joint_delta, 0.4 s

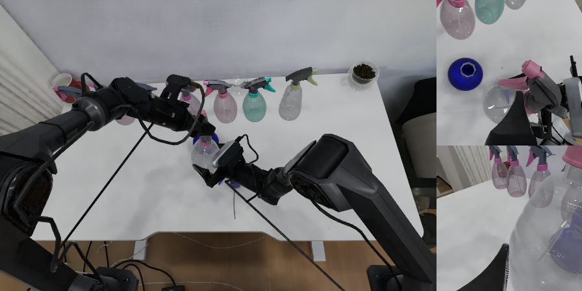R joints 45 145 -63 -8 -61 9, 350 103 127, 56 78 -30, 78 -61 -13, 84. L joints -12 105 -67 -46 45 49, 366 97 268, 17 -58 -80, -58 -71 40, 61. Camera 2 -1 850, 47 9 -88, 0 -100 -10

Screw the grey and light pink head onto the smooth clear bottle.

R546585389519551436459 L457464490727489117501
